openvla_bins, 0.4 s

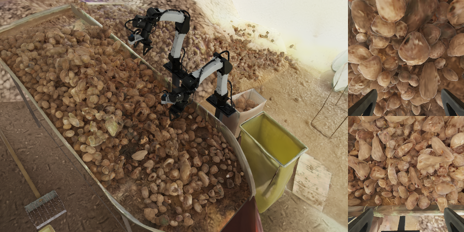R -220 -423 1883, -37 79 48, -64 -60 48, 94. L 1 -4 1730, -37 68 63, 35 -53 78, 90. Camera 1516, 0 -63 -78

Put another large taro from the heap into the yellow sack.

128 128 128 128 128 128 255 121 129 136 128 131 132 246
